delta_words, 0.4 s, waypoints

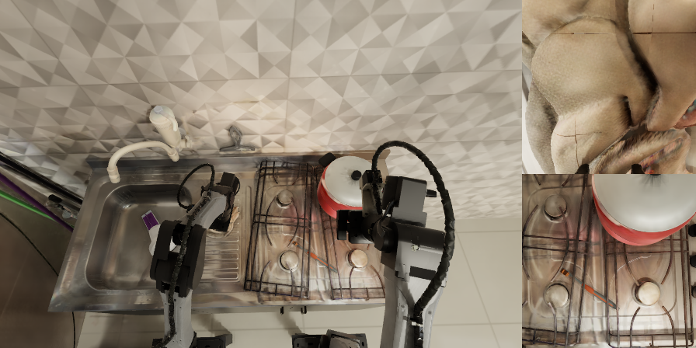R 213 608 207, -1 89 46, 100 1 0, 93. L -169 942 315, -18 98 0, 18 3 98, 24. Camera 1094, -2 88 48, 100 3 0

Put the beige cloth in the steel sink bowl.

R right 0 L left 1 up 1 near 5 tipnear 1 ccw 1 close 24
